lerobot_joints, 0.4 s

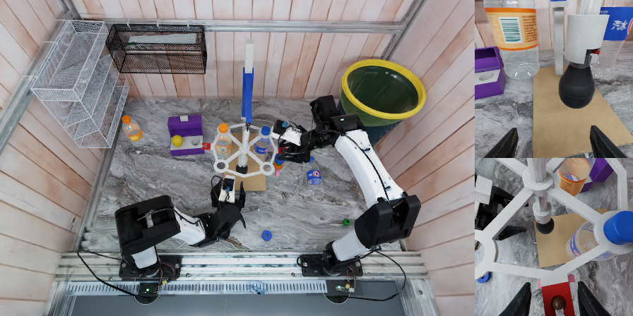R joints 13 91 88 -68 -37 -59, 310 -130 237, 14 65 -75, 98 -20 0, 42. L joints -68 100 26 53 -56 -16, 259 35 100, 97 -16 -19, -17 -98 -3, 67. Camera -130 20 947, 50 -1 -86, -1 -100 1
{"right_j1.pos": 13.4, "right_j2.pos": 90.7, "right_j3.pos": 88.5, "right_j4.pos": -67.8, "right_j5.pos": -36.9, "right_j6.pos": -58.7, "right_grip.pos": 46, "left_j1.pos": -67.5, "left_j2.pos": 99.7, "left_j3.pos": 26.3, "left_j4.pos": 52.6, "left_j5.pos": -56.4, "left_j6.pos": -15.7, "left_grip.pos": 74}

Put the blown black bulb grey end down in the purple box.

{"right_j1.pos": 13.4, "right_j2.pos": 90.7, "right_j3.pos": 88.5, "right_j4.pos": -67.8, "right_j5.pos": -36.8, "right_j6.pos": -58.7, "right_grip.pos": 47, "left_j1.pos": -68.2, "left_j2.pos": 105.1, "left_j3.pos": 30.5, "left_j4.pos": 58.9, "left_j5.pos": -58.4, "left_j6.pos": -10.8, "left_grip.pos": 72}
